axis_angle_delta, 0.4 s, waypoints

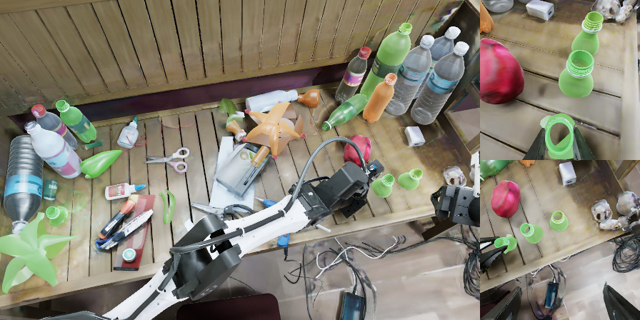R 350 -405 179, 56 -4 -83, -8 -100 0, 79. L 425 -256 38, 49 -65 -59, -80 -60 0, 25. Camera 52 13 797, 49 5 -87, 11 -99 0

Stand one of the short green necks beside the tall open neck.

right position: 0.0 0.0 0.0; rotation: -0.20 0.22 -0.96 0.1; gripper: 8.0
left position: 0.0 0.1 -0.2; rotation: 0.75 0.63 0.21 0.2; gripper: 4.4
